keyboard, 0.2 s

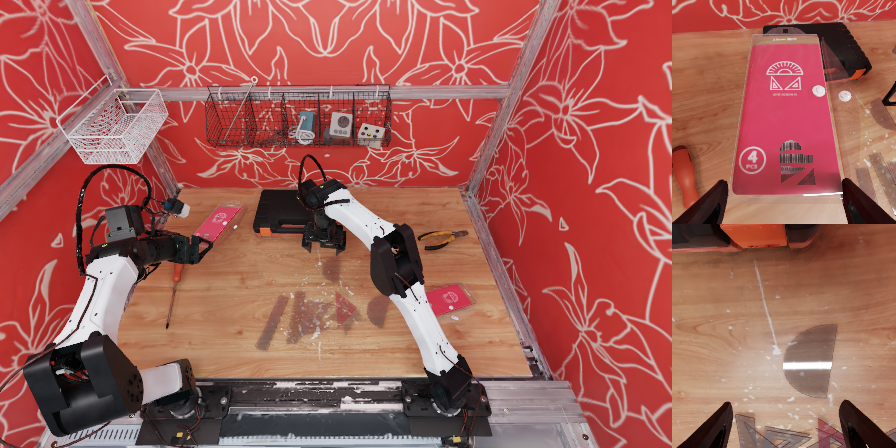R -40 765 583, -6 100 5, 100 7 -6, 77. L -365 645 515, 33 65 68, 94 -16 -31, 80. Camera 848, 0 74 67, 100 0 0

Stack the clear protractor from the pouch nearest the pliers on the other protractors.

R> a1 w1 L> d1 x41
